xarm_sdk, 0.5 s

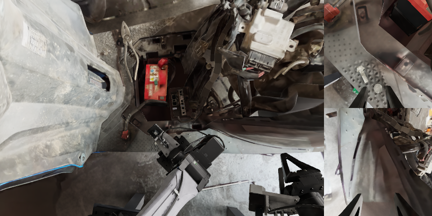R 247 -180 215, 69 23 -69, 65 22 73, 49. L 257 99 31, 29 36 -89, 77 -63 -1, 29. Camera 259 76 774, 15 8 -98, 13 -99 -6
right.set_servo_cartesian([246.8, -179.6, 214.6, 133.5, 0.3, 108.4])
right.set_gripper_position(452)
left.set_servo_cartesian([256.5, 98.9, 31.1, -179.5, -27.5, 50.4])
left.set_gripper_position(264)

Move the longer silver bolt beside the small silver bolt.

right.set_servo_cartesian([246.7, -179.4, 214.7, 133.5, 0.2, 108.5])
right.set_gripper_position(449)
left.set_servo_cartesian([255.5, 113.2, 102.7, -181.4, -27.9, 44.3])
left.set_gripper_position(353)
